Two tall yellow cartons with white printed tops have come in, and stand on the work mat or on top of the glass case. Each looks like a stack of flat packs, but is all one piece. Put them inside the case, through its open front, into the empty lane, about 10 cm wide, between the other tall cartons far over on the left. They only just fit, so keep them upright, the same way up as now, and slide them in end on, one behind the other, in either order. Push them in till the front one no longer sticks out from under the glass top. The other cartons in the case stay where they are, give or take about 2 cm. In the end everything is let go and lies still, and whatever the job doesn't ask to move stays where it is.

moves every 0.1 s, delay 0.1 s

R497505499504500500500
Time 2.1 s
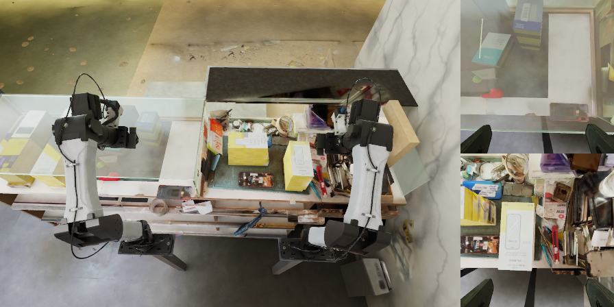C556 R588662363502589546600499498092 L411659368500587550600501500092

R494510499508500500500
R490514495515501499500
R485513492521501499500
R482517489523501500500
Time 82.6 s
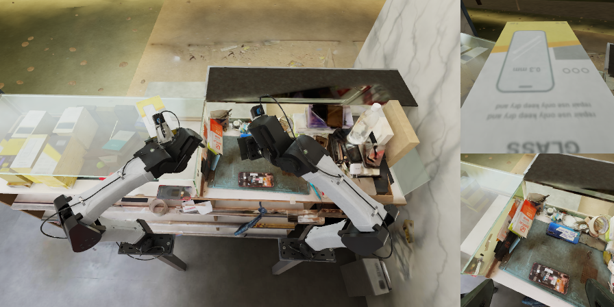C556 R521648362475564573595499532091 L444656374455533583589503546078

hold
L489500502
L479500503
L463505502498501502490
L456512502494503505490
L450517504491506507490
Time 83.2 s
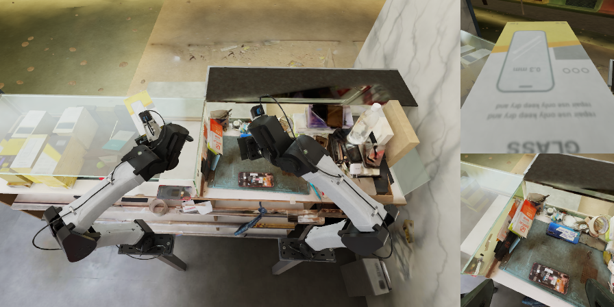C556 R521648362475564573595499532091 L434651375452529583585493551078

L449520507490509508490
L448521510489512507490
L451522513488515506490
L456522517489518504490
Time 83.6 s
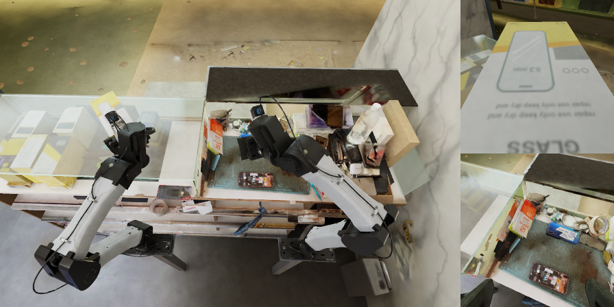C556 R521648362475564573595499532091 L407651374444528578580495560078

L460522521491521502490
L463520520492523501490
L464518519494524500490
L467518509495524499490
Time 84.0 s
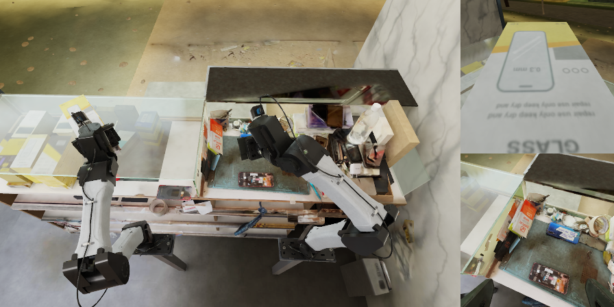C556 R521648362475564573595499532091 L378654373440531574578501562078

L469515499497525498490
L477511484499524498490
L484508475501525498490
L491506469502525499490
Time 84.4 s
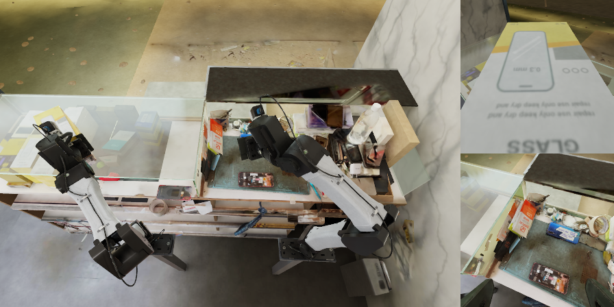C556 R521648362475564573595499532091 L360657363441535572578502563078

L495503466503526499490
L496500467505526500490
L494495468506527501490
L492486469508527504490
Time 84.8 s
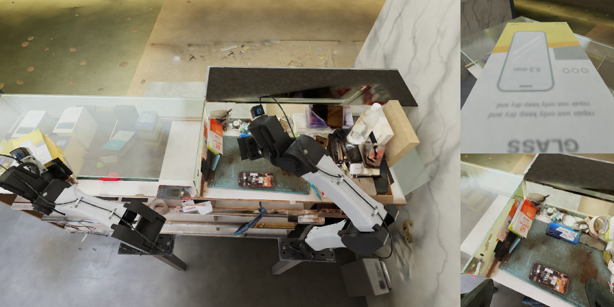C556 R521648362475564573595499532091 L349663341443542571578499563078

L489479469510527508490
L489475471511526510490
L487475473512525512490
L485475475513523514490
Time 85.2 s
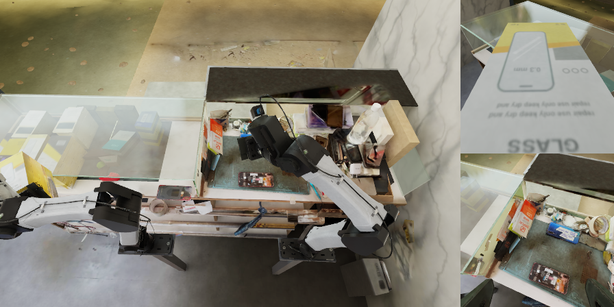C556 R521648362475564573595499532091 L339666319452549573581492559078

L481474476514522517490
L476482483516520518490
L469489488518518520490
L468501500521516517490
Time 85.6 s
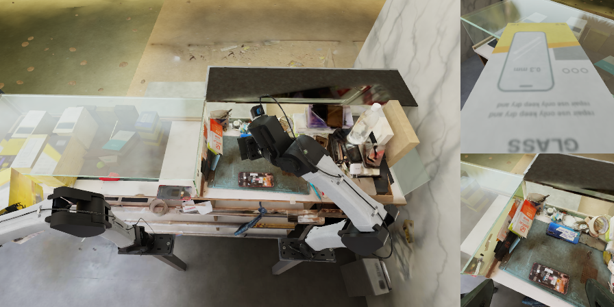C556 R521648362475564573595499532091 L332669307459550576586494550078

L468508508523515515490
L468514515525513513490
L466516518526512512490
L465520520527511510490
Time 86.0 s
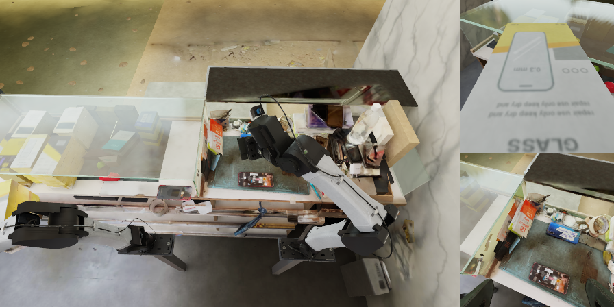C556 R521648362475564573595499532091 L321683303464546581591499541078

L464524524528512509490
L464522524529512508490
L466519523529511508490
L471510521528509509490
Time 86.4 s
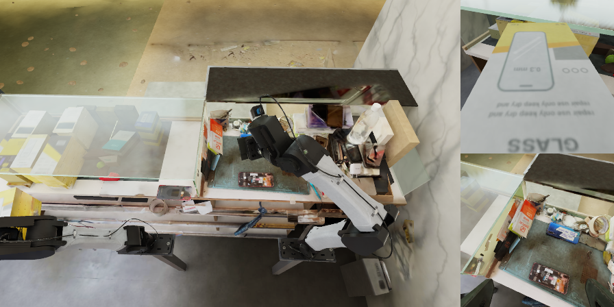C556 R521648362475564573595499532091 L308701303471541586594498533078

L475502521527507509490
L480492520527505509490
L482487519526503509490
L488480518525501508490
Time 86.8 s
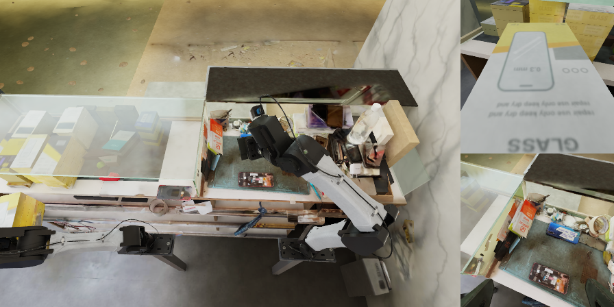C556 R521648362475564573595499532091 L301713304477537590597498525078

L493475517525500506490
L496472517525499504490
L495472517524499504490
L497474517524499503490
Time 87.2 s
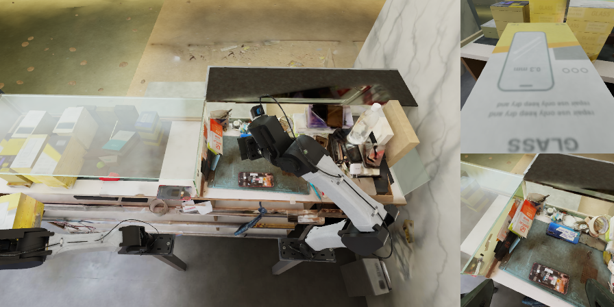C556 R521648362475564573595499532091 L300714305477536591597502524078

L498474517524499501490
L499474517524499501490
L499474517524500501490
L500474518525500501490
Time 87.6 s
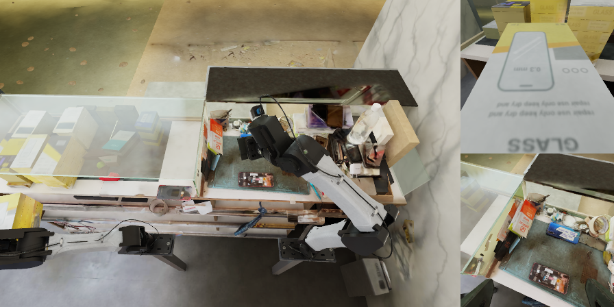C556 R521648362475564573595499532091 L300714304477536591597502524078

L498474517524499502490
L496475516524499503490
L498475517524499501490
L498475517524499501490
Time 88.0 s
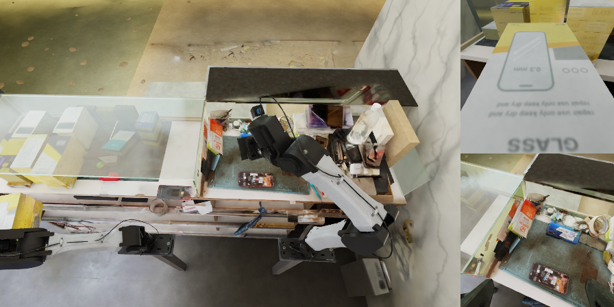C556 R521648362475564573595499532091 L300713305477536591597503523078

L497475516524499502490
L497475517524499501490
L496475516524499502490
L496475516524498502490
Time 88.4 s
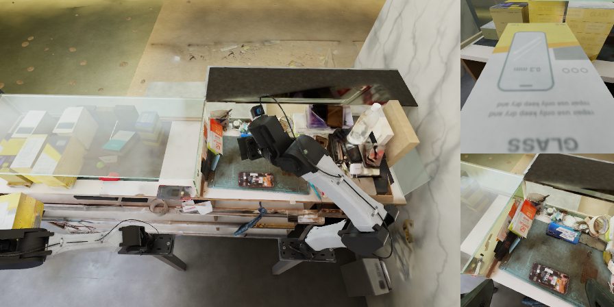C556 R521648362475564573595499532091 L300713305478535591597502523078

L496475516524498502490
L498475517524499501490
L502475518525499499490
L500475517524499500490
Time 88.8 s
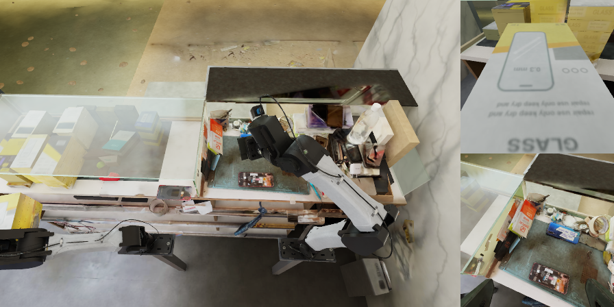C556 R521648362475564573595499532091 L299713305477536591597503523078

L500475517524499500490
L500475517524499500490
L500475517524499500490
L500475517524499500490
L500473521525499500490
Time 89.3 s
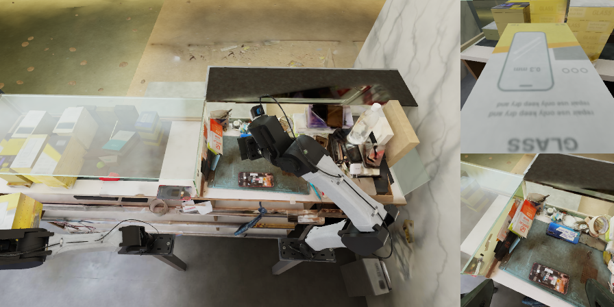C556 R521648362475564573595499532091 L299713305477536591597503523078

L499470525527500499490
L501467531528501497490
L501464533529501498490
L499463533529501498490
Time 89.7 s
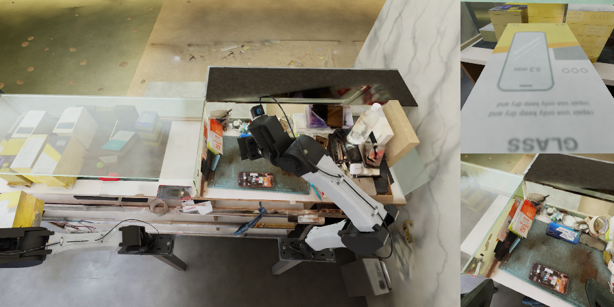C556 R521648362475564573595499532091 L299713307479534592598502522078

L502461531530501496490
L502462531529501496490
L500463531528502498490
L502468531527502497490
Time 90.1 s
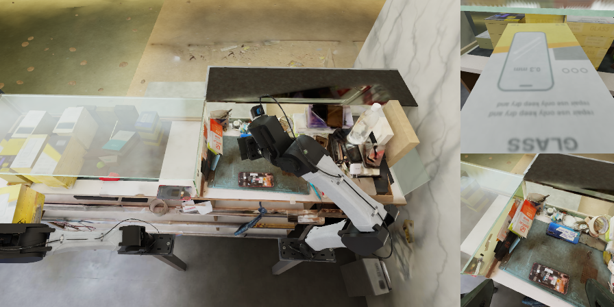C556 R521648362475564573595499532091 L298711313481531593598500520078

L503471530526503497490
L505476528525503496490
L507480526525503495490
L506483526525503496490
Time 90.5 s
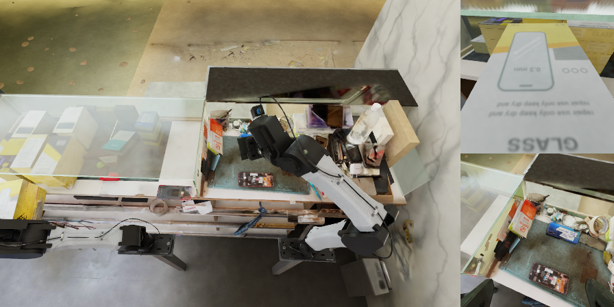C556 R521648362475564573595499532091 L297711318483530594598500518078

L507487527525504495490
L509484529524505494490
L509483531523505494490
L506482532521505495490
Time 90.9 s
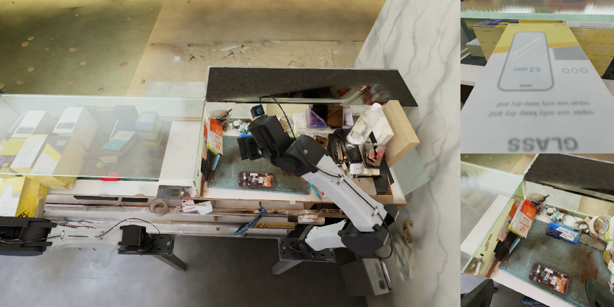C556 R521648362475564573595499532091 L297712322485528595599501515078

L506483533519506494490
L509484527519505492490
L507484525517505494490
L506485525517505495490
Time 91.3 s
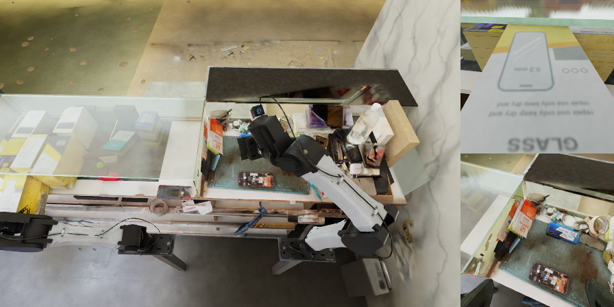C556 R521648362475564573595499532091 L296712327488528595599500513078

L505486526516505496490
L506487524517505495490
L506488524517505494490
L506489524516505494490
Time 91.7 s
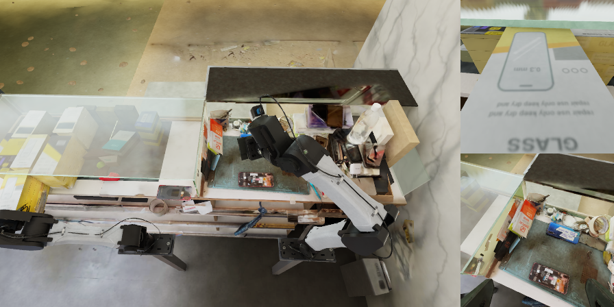C556 R521648362475564573595499532091 L296711329489531595599501511078

L507489526516505494490
L507490526516505494490
L508490525517505494490
L509490524517505495490
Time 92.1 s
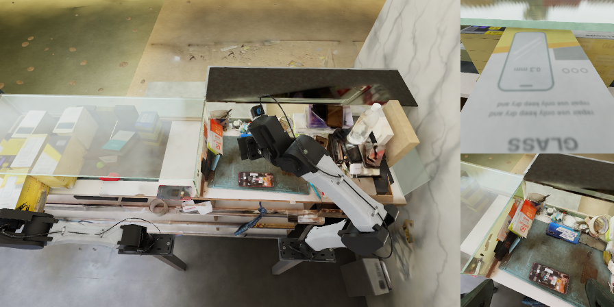C556 R521648362475564573595499532091 L295711330490532594599500511078

L509491522517505495490
L510491522517505495490
L510491521517505495490
L510491521517505495490
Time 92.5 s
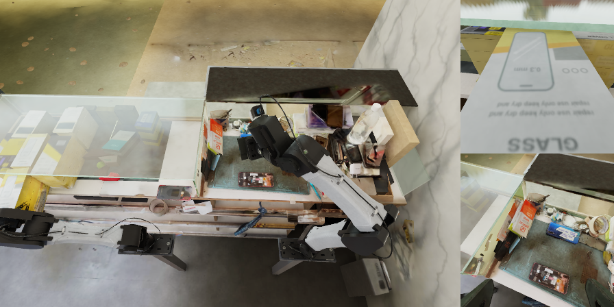C556 R521648362475564573595499532091 L295711330489532594599500511078

L510491521517505495490
L510491521517506495490
L510491521517506495490
L509491521518505496490
L509491520518504496490
L510491520518504495490
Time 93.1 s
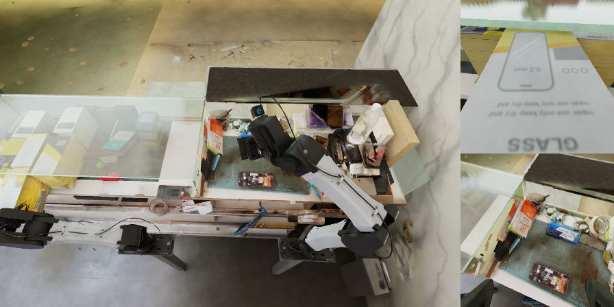C556 R521648362475564573595499532091 L294711331490532594599500510078

L512492519518505494490
L513492519518505494490
L512491519518505495490
L510491519518504495490
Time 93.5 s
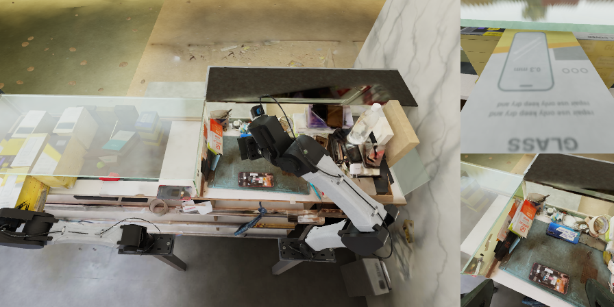C556 R521648362475564573595499532091 L295711331491532594599500510078

L510491519518504496490
L511491519518504495490
L512491518518504494490
L513491518517505494490
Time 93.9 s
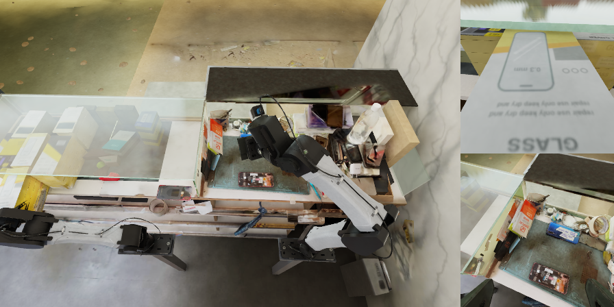C556 R521648362475564573595499532091 L294711331490532594599500511078

L513491518517505494490
L511491518517504496490
L509491518517504496490
L511491518518504494490
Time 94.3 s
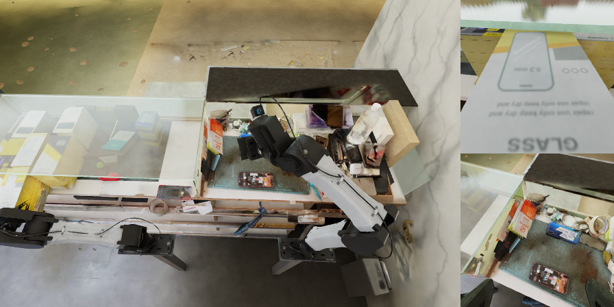C556 R521648362475564573595499532091 L294711331491532594599500510078

L512491518517504494490
L511491518517504495490
L512493519515504493490
L513495520513504493490
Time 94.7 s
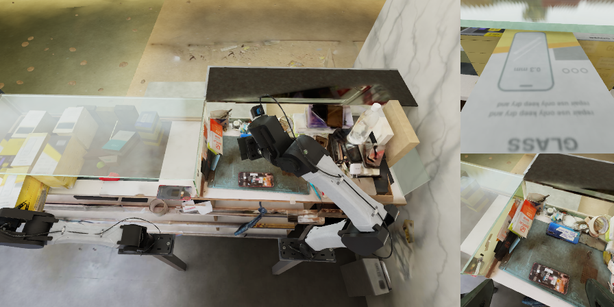C556 R521648362475564573595499532091 L294711331490531594599499511078

L512497522511505494490
L512500523508505494490
L511501526506505495490
L511503529504505495490
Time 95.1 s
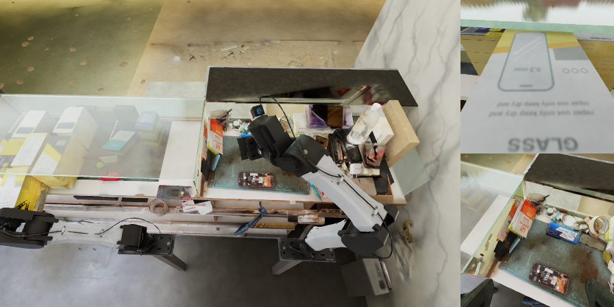C556 R521648362475564573595499532091 L294711331490531594599499511078

L511504535503506494490
L512505539502507494490
L513506543502507494490
L513507545502508494490
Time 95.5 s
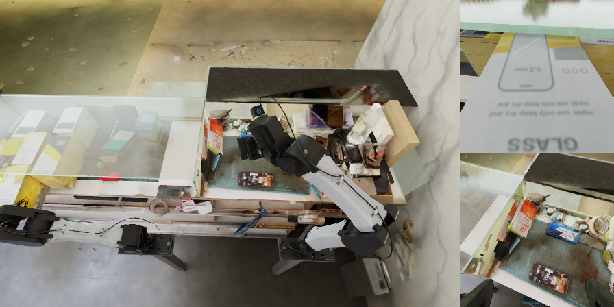C556 R521648362475564573595499532091 L292710335490536593599500511078

L515508540504507493490
L516509538505507492490
L517510535505507491490
L517510532505507491490
